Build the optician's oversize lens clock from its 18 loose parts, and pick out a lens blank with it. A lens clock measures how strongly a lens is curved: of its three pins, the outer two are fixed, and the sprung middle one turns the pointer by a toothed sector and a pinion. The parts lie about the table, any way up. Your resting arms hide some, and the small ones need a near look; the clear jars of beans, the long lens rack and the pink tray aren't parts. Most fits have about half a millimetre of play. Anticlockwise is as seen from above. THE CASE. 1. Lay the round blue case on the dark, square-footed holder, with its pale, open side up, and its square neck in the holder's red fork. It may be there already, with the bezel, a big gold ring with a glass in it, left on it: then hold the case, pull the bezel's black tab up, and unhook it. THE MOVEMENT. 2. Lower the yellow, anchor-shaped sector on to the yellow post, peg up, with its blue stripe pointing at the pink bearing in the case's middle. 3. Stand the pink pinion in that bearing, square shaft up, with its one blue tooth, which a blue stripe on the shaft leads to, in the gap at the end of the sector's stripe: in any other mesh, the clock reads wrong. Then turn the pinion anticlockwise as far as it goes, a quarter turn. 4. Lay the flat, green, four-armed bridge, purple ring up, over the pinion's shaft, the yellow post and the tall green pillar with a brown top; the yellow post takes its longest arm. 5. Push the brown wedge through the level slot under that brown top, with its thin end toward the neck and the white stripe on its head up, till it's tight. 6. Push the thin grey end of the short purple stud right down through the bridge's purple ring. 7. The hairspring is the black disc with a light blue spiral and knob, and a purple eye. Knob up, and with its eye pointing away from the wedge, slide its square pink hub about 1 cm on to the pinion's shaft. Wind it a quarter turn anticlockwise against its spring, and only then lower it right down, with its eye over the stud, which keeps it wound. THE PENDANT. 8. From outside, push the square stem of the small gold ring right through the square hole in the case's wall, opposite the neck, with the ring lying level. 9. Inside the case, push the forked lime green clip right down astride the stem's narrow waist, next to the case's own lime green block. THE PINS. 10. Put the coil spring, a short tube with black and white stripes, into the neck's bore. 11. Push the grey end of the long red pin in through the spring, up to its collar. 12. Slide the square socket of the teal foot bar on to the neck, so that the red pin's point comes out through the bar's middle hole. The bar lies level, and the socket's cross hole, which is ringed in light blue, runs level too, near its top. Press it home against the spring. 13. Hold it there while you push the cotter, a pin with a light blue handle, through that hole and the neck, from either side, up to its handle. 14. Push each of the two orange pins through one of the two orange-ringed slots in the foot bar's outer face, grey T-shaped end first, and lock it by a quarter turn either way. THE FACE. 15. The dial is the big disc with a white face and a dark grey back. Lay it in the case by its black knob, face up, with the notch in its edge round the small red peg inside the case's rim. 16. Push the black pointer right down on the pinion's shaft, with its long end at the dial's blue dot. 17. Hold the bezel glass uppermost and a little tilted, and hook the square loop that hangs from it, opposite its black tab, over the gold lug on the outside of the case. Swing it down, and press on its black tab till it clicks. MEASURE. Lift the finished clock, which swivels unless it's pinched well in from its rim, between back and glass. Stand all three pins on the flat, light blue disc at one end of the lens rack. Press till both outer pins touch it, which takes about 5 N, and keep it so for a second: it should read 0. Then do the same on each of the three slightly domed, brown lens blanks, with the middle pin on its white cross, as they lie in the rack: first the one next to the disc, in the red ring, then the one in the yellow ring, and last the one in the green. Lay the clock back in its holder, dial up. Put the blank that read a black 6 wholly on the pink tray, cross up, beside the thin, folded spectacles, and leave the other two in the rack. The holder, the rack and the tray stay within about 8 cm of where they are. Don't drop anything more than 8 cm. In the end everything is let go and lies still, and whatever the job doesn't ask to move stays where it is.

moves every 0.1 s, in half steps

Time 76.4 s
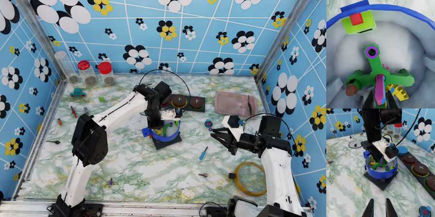C557 R544669335417533545548500588016 L493702358517598503513500401017

L496504502
L498504502
L498504500
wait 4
R515504513491512493500 L496482498
R532506526485522485500 L492462499
R562514549470540472500 L490436497
R586514570461556461500 L491414493
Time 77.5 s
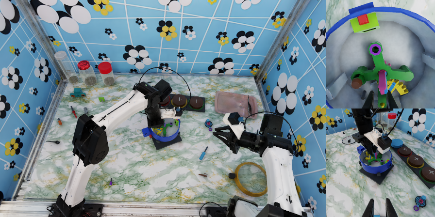C557 R548671338425543550556504582016 L492698359516599504514501401017

R602518580452566453500 L517406481505504490500
R611526582448574452500 L540412469509508481500
R604528572450570454500 L580440442510514475507
R593528563455564457500 L618442423513520465507
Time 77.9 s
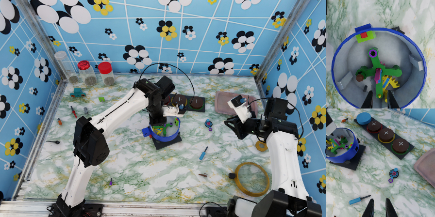C557 R562674351453569555580506560016 L498693356519598506510504401021

R576520544465552465500 L641452405513522457507
R561512533476542472500 L649458402510522453500
R540504519487528481500 L639472403506518453500
R523496512493518486500 L633478402504518454500
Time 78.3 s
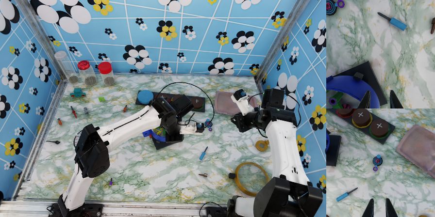C557 R570677354472582551590503544016 L517696339531595504497505400026

R513490511499510492500 L620488395499518456506
R505488512502506494500 L616490389497518458506
R503486512504504496500 L600496390495518462500
R501486514504502496500 L586504393491516467500
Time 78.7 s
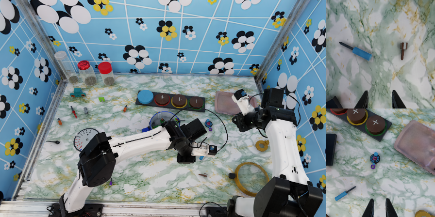C557 R571677355475583550591502541016 L530706320539592498487503401031

R501488512 L568512419492512473500
R501492508 L556516442492508477500
R500498504 L550510468494504480500
L545514481495502484500
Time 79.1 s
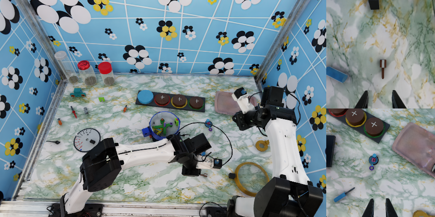C557 R571676355477583551591501541016 L536712312543590495484502401031

R500498504 L535506487495502486500
R500498504 L527494488495502488500
R500498504 L521482488495502488500
L519478489495502488500
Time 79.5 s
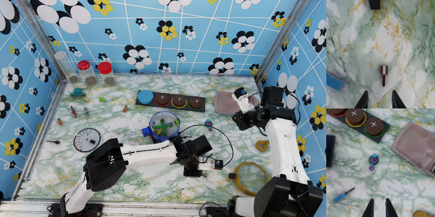C557 R571676356477583551591501541016 L537714312544590495485502401031

L517480487495504488500
L517480487495504488500
L515482489495504490500
L509484491498502494500
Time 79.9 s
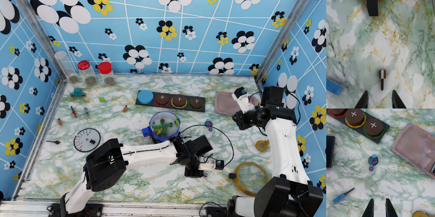C557 R572676356477583551591500541016 L539714311547588492484500401031

L506486496
L504488498
L502488502
L502488502
L500488504
L502488504
L502488504
L500490504
L500490502
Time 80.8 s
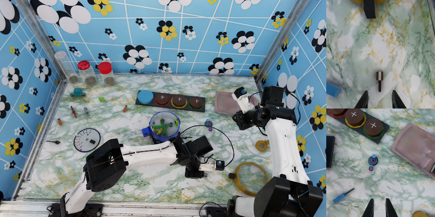C557 R572676356477583552591500541016 L539713310547588492483500401031

L500490502
L500492502
hold
hold
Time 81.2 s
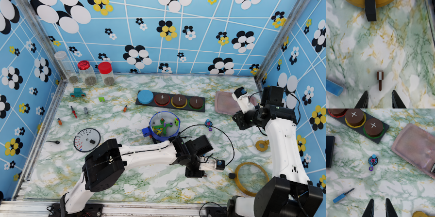C557 R572676356477583552591500541016 L539712310548587492483500401031

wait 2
L508516501
L514526499
L516530499
L518538499
L516548499
